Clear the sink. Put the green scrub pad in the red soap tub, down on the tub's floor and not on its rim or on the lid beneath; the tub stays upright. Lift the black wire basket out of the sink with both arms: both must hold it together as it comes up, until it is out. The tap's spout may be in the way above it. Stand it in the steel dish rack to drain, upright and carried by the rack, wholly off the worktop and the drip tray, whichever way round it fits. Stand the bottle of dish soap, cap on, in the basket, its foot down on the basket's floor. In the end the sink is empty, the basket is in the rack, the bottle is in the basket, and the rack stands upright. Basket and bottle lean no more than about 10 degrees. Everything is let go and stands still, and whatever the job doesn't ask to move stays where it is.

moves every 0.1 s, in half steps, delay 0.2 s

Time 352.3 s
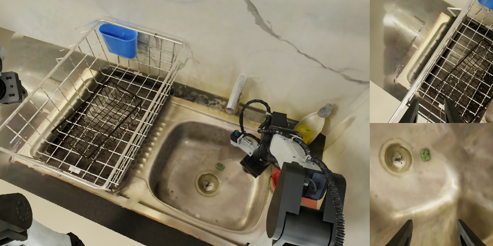C559 R556700328489599513569498572056 L393624346489585552598500520034

R453556541513490509500
R451556547515488509500
R447566548515486509500
R452558537511490509500
R458546535511492509500
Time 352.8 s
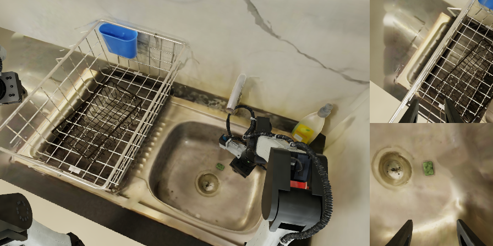C559 R548714332487598513562498579056 L393624346489585552598500520034

R462536537513492509500
R462534533511492509500
R464532529509492509500
R468528524509494509500
R469524522507494508500
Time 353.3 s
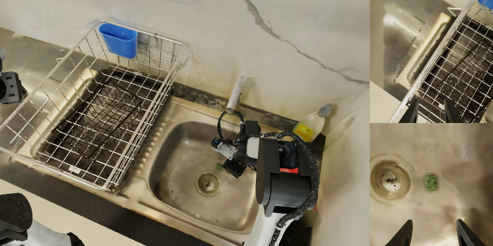C559 R544721334485598515558496581056 L393624346489585552598500520034

R469522520507494508500
R469522518507494508500
R471520518507494508500
R473518518507496508500
R477516516505496508500
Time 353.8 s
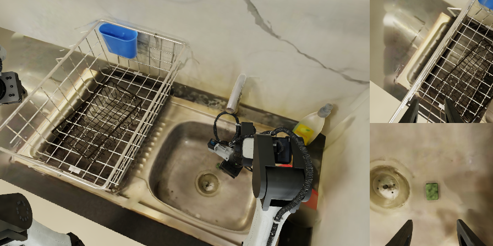C559 R542724336485597517556495582056 L393624346489585552598500520034

R479512513505496508500
R479510511503498508500
R481506511503498508500
R481506511503498508500
R481506511503498508500
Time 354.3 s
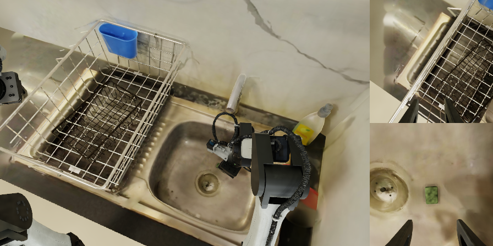C559 R542725336484597517556495583056 L393624346489585552598500520034

R483504511505498508500
R487500513504498506500
R493496513
R499498508
R500498506
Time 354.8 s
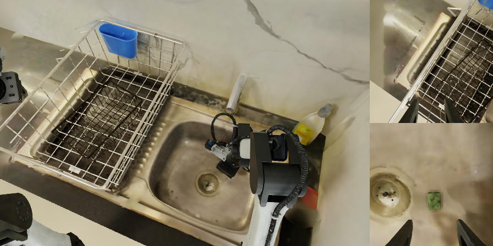C559 R539726337481597518555496584056 L393624346489585552598500520034

R502498506
R502498504
hold
hold
hold
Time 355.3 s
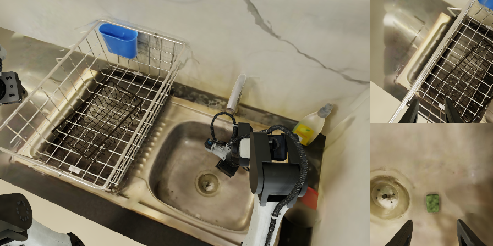C559 R539726338480596518555495584056 L393624346489585552598500520034

R498516502496500500500
R496528504492500501500
R496534504490498499500
R494530498490498499500
R494520496492498499500
R496516494492498499500
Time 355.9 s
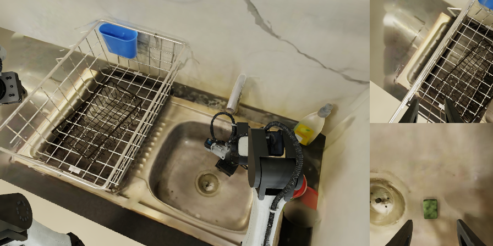C559 R539730340480597516555498584056 L393624346489585552598500520034

R497518492492498499500
R497520490492498499500
R497522486490498499500
R497520486492498499500
R497512488494498498500
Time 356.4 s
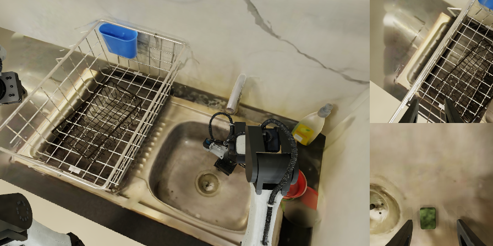C559 R538734341480597514554499584056 L393624346489585552598500520034

R499506488494500498500
R499502490
R499502490
R499502488
R499504488
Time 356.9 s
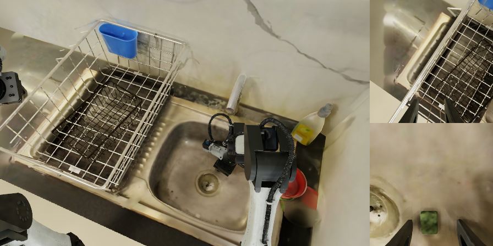C559 R538735341480597513554500584056 L393624346489585552598500520034

R499504488
R501504488
R503502490
R503502492
R504502496
R504502498
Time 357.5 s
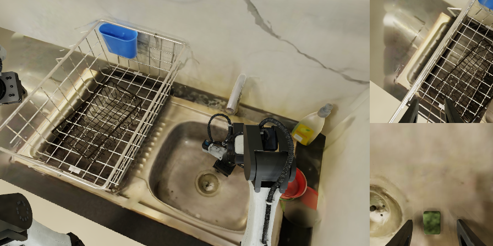C559 R537735340480597511554501584056 L393624346489585552598500520034

hold
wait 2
R504506500500500500495
R504512498500500500495
R504512498500500500494
R504508502502500500492
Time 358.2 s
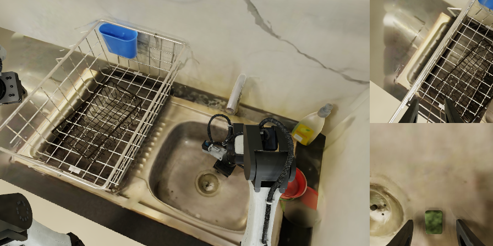C559 R537736339480597510554503584052 L393624346489585552598500520034

R504506502502500500492
R502506500502500500492
R502506500502498500492
R502506498502500500492
R502506498500500500492
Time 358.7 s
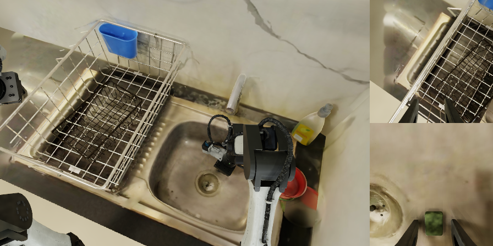C559 R538736339480597511554502584038 L393624346489585552598500520034

R500506496500498500492
R500506494498498500492
R499506492498498500492
R499504492498498500492
R499506492498500500492
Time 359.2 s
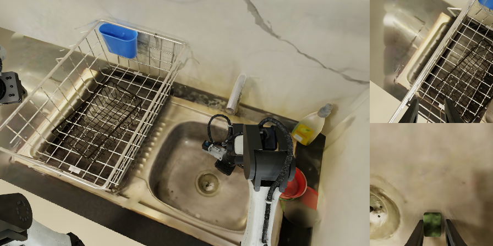C559 R538736340481597512554501584025 L393624346489585552598500520034

R499504492498500500492
R499504492498498500495
R499504492498498500495
R499506492498498500506
R499506492
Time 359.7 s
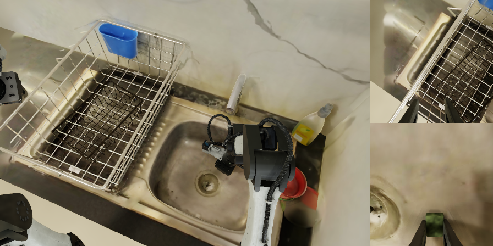C559 R538736340480597512554501584021 L393624346489585552598500520034

R499506492
R499506492
R499504492
R499504492
R499504492
R499504492
R505468488498500500500
R513432483
R528390474496508498500
R544352473498514498500
R559328484504520496500
R564330476504524496500
R565342457498524494500
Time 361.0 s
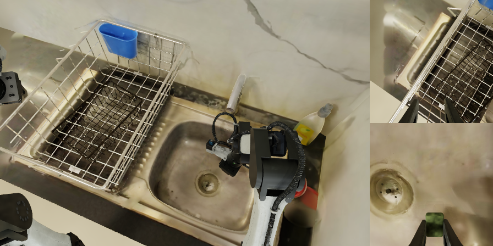C559 R543721336481598511559502581021 L393624346489585552598500520034

R563350450494526494500
R565348449494528494500
R567340455496528494500
R575340455498530494500
R577344447497532492500
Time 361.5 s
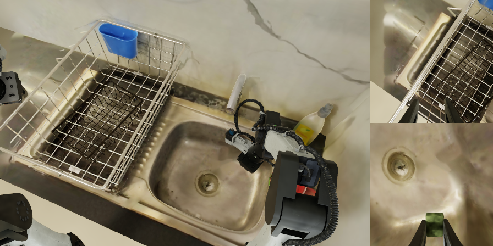C559 R558695329485598511572503569021 L393624346489585552598500520034

R574378435496528494500
R569406431496526494500
R562428434496520494500
R545440451500512494500
R538446463505508492500
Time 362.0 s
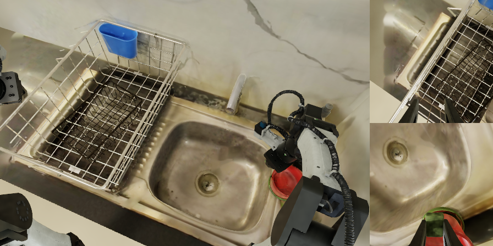C559 R571681319488599508584506554021 L393624346489585552598500520034

R534450472507506491500
R534454476507504491500
R530458476507504491500
R525460480507502491500
R521460483507500491500
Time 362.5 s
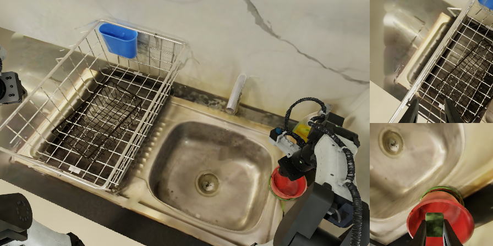C559 R579680313488599507588507548021 L393624346489585552598500520034

R519462483507500491500
R517462483507500491500
R517462483505500492500
R513462483505500492500
R509462485505500492500
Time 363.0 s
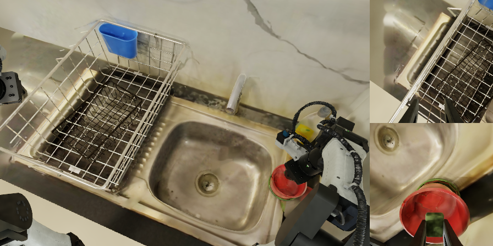C559 R582680311489599508588506546021 L393624346489585552598500520034

R505462490505500492500
R503462492505498492500
R501462492507498491500
R501462492507498491500
R501462492507498491500
R501468492506500494500
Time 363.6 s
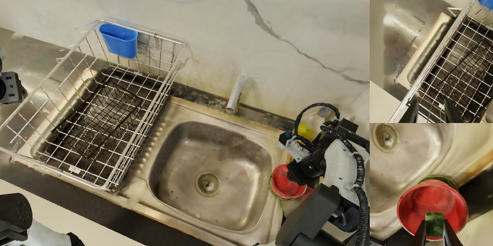C559 R583679310490599508589505546021 L393624346489585552598500520034

R502480494
R502492498
R502496502
R502496506
R502496506
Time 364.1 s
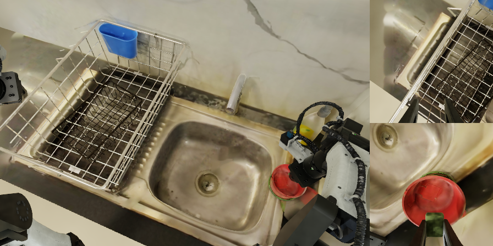C559 R583676309492599509589503546021 L393624346489585552598500520034

R504496506
R502496506
R502498504
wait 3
R498530502
R496554502
R496558502
R496564502
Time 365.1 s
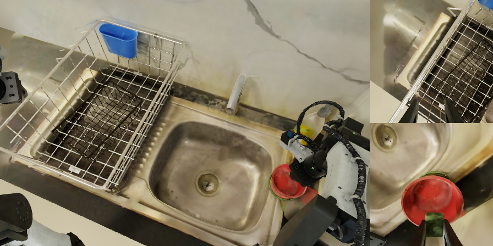C559 R583677309493599510589502546021 L393624346489585552598500520034

R502562506
R502564506
R500562504
R500552504
R500548502
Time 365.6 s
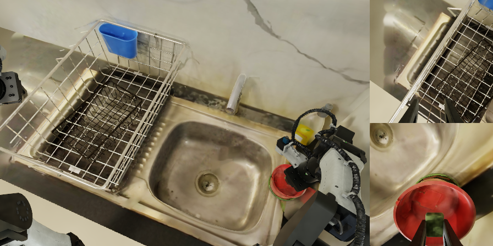C559 R583685309493599511589501546021 L393624346489585552598500520034

R498546502
R498548500
R496548498
R496548498
R496544496
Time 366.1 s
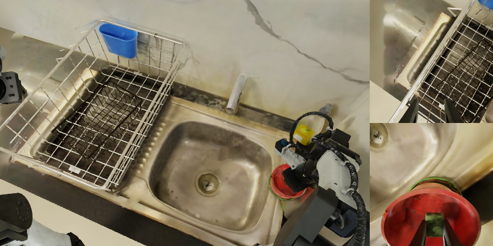C559 R583689310494599512589500546021 L393624346489585552598500520034

R496538496
R494532496
R494530494
R494530494
R491530493
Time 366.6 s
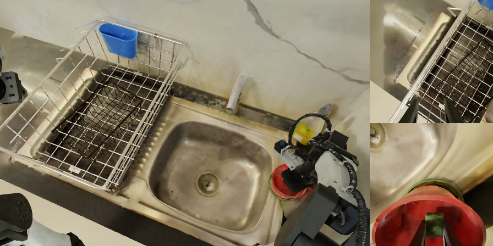C559 R583690310494599512589499546021 L393624346489585552598500520034

R494524494
R496514498
R500504502
hold
hold
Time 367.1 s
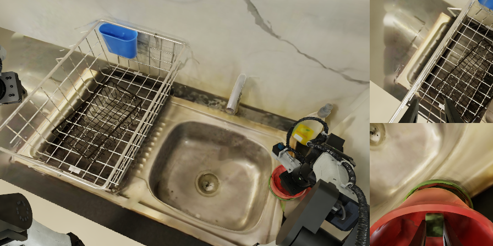C559 R583694309493599511589501546021 L393624346489585552598500520034

hold
hold
hold
R498500498500500500514
R498500498500500500512
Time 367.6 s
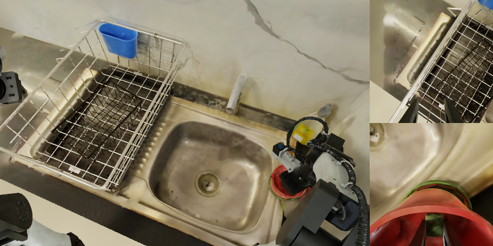C559 R583694309493599511589501546023 L393624346489585552598500520034

R498500498500498500508
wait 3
R500458498
R502416496
R504370496
R508336495504500498500
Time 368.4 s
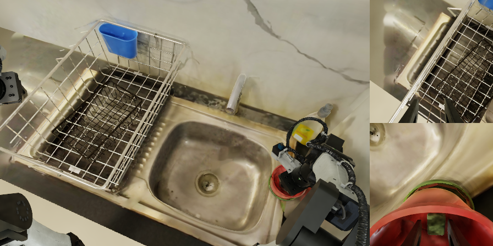C559 R583690309492599509589503546033 L393624346489585552598500520034

R506332498510510497500
R502344494512518501500
R500382502518528503500
R503410514526536504500
R506438526534542504505
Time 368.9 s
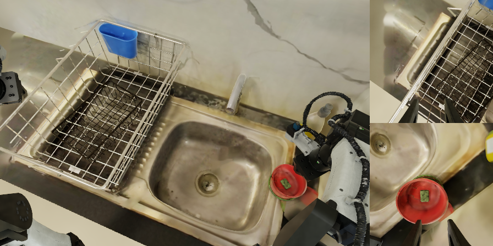C559 R586665314498598518591494541033 L393624346489585552598500520034

R513446539540544501505
R522452551546546499508
R526460558550546497506
R528466564552546496509
R531464568554544494506
